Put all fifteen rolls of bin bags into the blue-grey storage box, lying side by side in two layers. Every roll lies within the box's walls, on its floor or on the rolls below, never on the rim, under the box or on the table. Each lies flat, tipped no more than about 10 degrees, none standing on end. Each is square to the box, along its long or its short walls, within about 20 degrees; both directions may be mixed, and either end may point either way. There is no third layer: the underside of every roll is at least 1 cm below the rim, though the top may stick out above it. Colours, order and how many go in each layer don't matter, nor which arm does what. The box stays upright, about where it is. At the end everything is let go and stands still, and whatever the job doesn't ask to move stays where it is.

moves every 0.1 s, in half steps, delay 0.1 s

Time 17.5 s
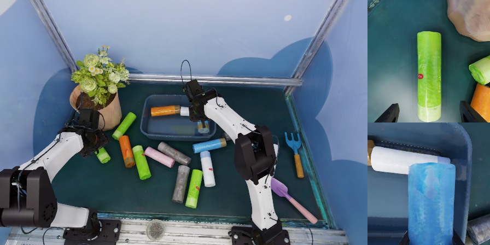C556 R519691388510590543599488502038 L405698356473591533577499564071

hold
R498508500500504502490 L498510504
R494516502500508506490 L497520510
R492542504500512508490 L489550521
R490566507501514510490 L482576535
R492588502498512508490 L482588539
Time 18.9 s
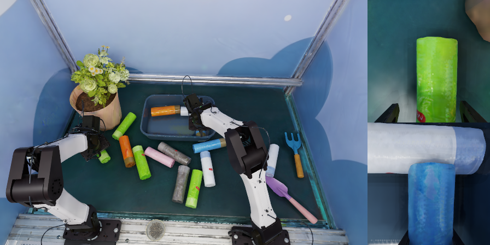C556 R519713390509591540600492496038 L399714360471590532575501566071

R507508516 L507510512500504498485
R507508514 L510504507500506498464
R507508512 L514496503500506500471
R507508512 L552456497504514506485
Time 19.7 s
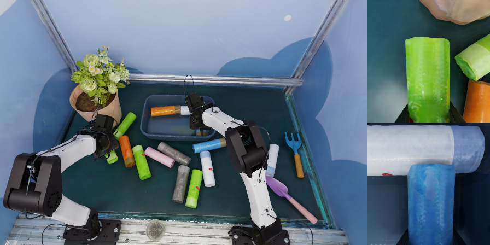C556 R520714393508590542600494495045 L417706360476589540587501549038

R500442492 L647372513513532517490
R497400488 L638414536505530516490
R499366486 L633452554499532516490
R518370469 L635492580491534517490
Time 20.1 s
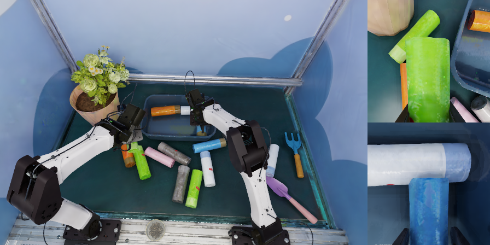C556 R520709395508590543600494494048 L447687365485584552597502526038

R537384450496504498500 L640506600487538515490
R581420415492510498500 L639508610485538513490
R612454393490514501500 L634510606483538509490
R637480374488518503508 L596504566482530507490
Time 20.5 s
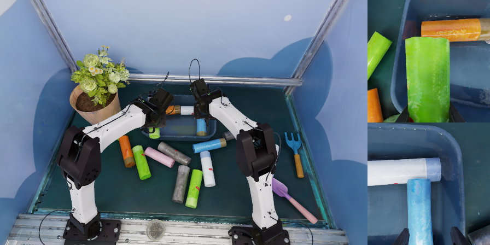C556 R527695391509590543599494491048 L470691384488587548599509508037

R637480384492518506508 L562502532484524507490
R630474392498518508521 L522496497486514507490
R624474397502516508517 L509490489492508506490
R622482393500514508509 L505490488496504504490
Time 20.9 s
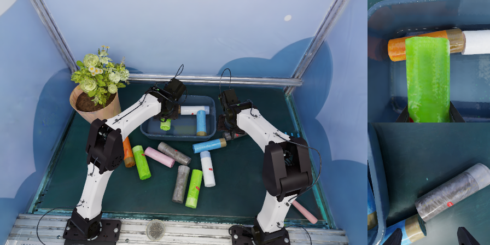C556 R552694372514592535597494477067 L480693392492590544599511497037

R622490391500512508500 L506490492
R620504393498512508500 L508490496
R618516393498510508500 L510490497
R601522404498506506500 L510492497
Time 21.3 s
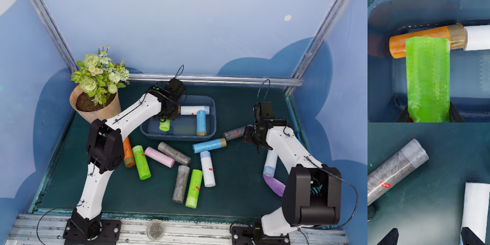C556 R577694356516593533593497463072 L479692391491590542599512496037

R583522415498502506500 L506496498
R545512445500494506500
R518504467502490506500
R493498482502488504500 L498498502
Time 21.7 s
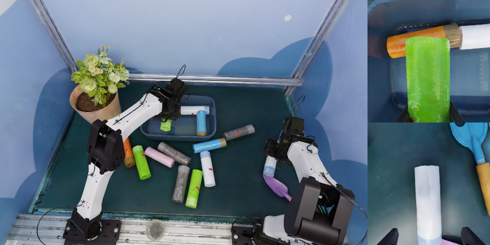C556 R594699343517594530589498455072 L481692391491590542599512495037

R481496487502490504500 L498498504
R477494489500492504500 L498498504
R479494487500494504500
R479494487500494504500
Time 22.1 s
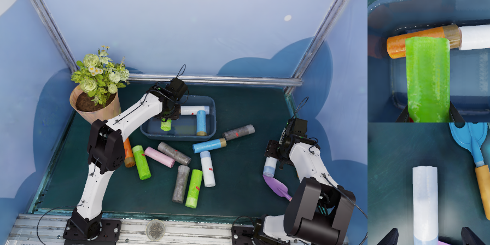C556 R595699343516594531591498458072 L481691391491590543599512495037

R481496487500494504500
R483496487
R487502487
R491504490
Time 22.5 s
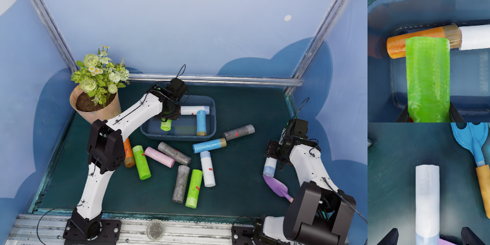C556 R594698342515593533591500459072 L481691391491590543599512495037

R494504494
R496502498
hold
hold
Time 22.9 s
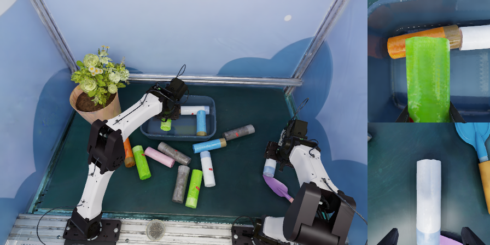C556 R593698341514594531591500460072 L481691391491590543599512495037

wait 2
R502510504 L494508500
R502518506 L488516501
R505548516 L484544499500500502490
R508574526 L480564499
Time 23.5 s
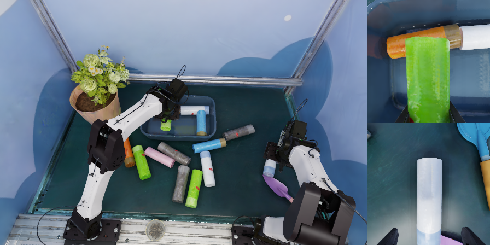C556 R592699341514594531592500460072 L480693391491590542599513495037

R510588531 L484570505
R514580535 L493564512506500498490
R516548539510500495500 L497558514506500496490
R514526535512500495500 L501560510506502498490
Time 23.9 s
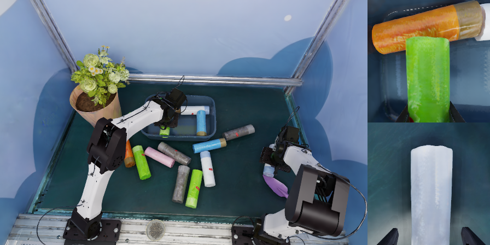C556 R593713342512595527592500460072 L478705390489591541599515495037

R512510527510500495500 L491552517
R509506517506500498500 L483540521
R507508512 L463524526
R504508508 L448514529
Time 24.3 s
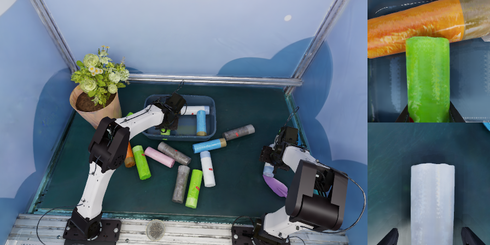C556 R594714345514594531592500460072 L478712391489590543599515494037

R504510506500500500484 L435516524
R504510506500500500484 L433516516
R500502506500500500463 L452510509
R494492508500500500471 L468502504
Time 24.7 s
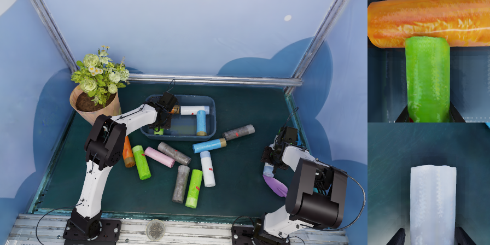C556 R594715346514594531592500460050 L470715394488590542599515495038

R459452524502496500486 L468502504
R424416541502492500491 L470502504
R384374563504490500492 L468500504
R368346572506492498492 L470500504
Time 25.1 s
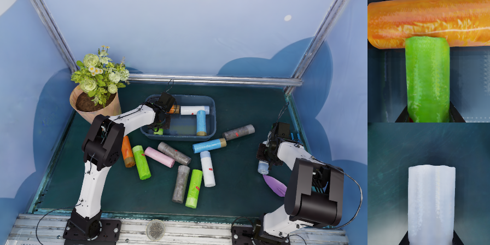C556 R585711350510595531594501467037 L470715395491590543599513494038

R362364566502496498490 L470500504
R363398554496498498490 L470500504
R368456544490500497490 L470500502500498502514
R372492544486500495490 L474498502498496504510
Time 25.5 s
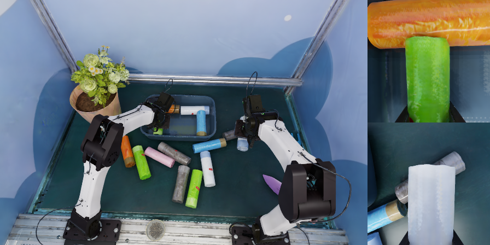C556 R558689366504592538598504480037 L469715395492590543599512493039

R371502552490500495490 L482468493498496504506
R370494564498498496490 L505434484
R368490572502498496490 L515390441500494494500
R366492574504496496490 L513348409503486490500
